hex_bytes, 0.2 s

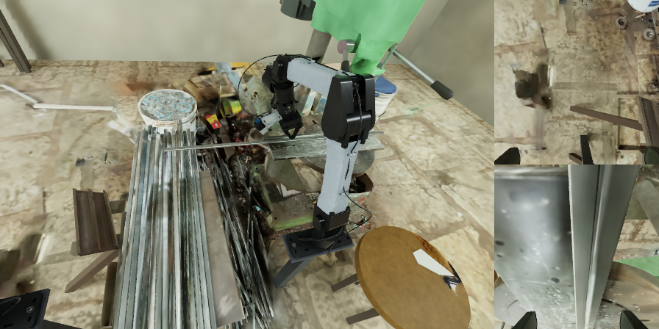R 221 508 621, 36 93 4, -24 5 97, 59. L -586 336 310, -12 89 43, 96 -1 28, 92. Camera 569, 10 75 65, 99 -14 0

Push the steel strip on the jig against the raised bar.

7B97BD74E8158027F8598800800800800800800000
